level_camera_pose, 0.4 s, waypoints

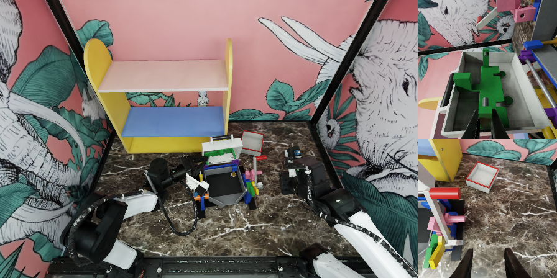R 271 645 374, -5 65 76, 99 -6 12, 34. L -18 661 445, 86 -1 51, -6 99 12, 12. Camera 878, 0 77 64, 100 0 0
R568661343495565576599494512034 L496665361586499551494599512012

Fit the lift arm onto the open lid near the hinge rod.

R553658344488556582599499515034 L495669351589509544492600497000
